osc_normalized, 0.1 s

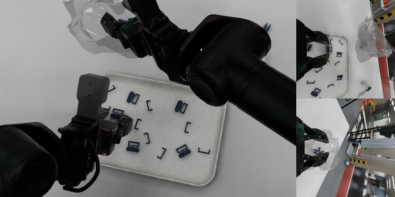R 634 123 154, 70 51 -50, 59 -81 2, 37. L 445 136 16, 56 -13 -82, -23 -97 0, 36. Camera 152 -6 852, 37 8 -92, 3 -100 -7

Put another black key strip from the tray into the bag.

[-0.059, -0.008, 0.011, -0.016, 0.003, 0.078, 0.21, 0.003, 0.005, 0.001, 0.000, 0.000, 0.000, 0.66]
